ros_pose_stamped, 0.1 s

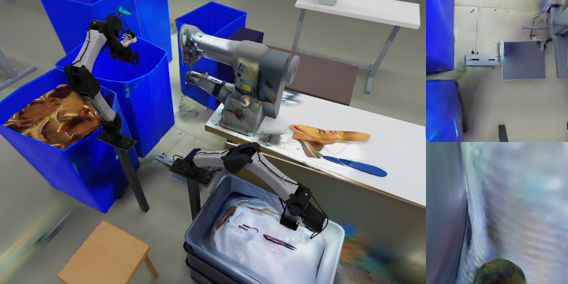R -30 -713 3, 26 -3 -96, -96 3 -26, 28. L 271 267 306, 47 -3 -88, -2 -100 2, 92. Camera -596 -645 1021, 59 30 -75, 45 -89 0
right_pose: {position: {x: -0.0303, y: -0.7126, z: 0.0033}, orientation: {x: -0.690, y: 0.712, z: -0.102, w: 0.084}}
right_gripper: {position: 0.0278}
left_pose: {position: {x: 0.2711, y: 0.2666, z: 0.3061}, orientation: {x: 0.970, y: -0.009, z: 0.244, w: 0.012}}
left_gripper: {position: 0.0919}

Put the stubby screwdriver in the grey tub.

right_pose: {position: {x: -0.0475, y: -0.7204, z: -0.0249}, orientation: {x: -0.691, y: 0.709, z: -0.109, w: 0.089}}
right_gripper: {position: 0.0216}
left_pose: {position: {x: 0.2710, y: 0.2666, z: 0.3062}, orientation: {x: 0.970, y: -0.009, z: 0.244, w: 0.012}}
left_gripper: {position: 0.0920}
